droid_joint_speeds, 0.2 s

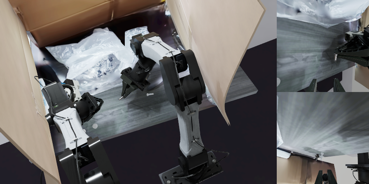R joints 0 117 85 -69 -38 56, 342 -48 69, -15 62 -77, -88 -44 -18, 8. L joints 4 84 52 -34 44 -13, 319 58 121, 34 -67 -66, -1 -70 71, 24. Camera -188 130 1048, 46 -20 -86, -41 -91 0

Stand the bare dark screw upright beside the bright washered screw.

[0.04, -0.01, -0.14, 0.14, -0.25, 0.15, 1.00, 0.01, 0.06, -0.12, 0.28, 0.23, -0.09, 0.74]
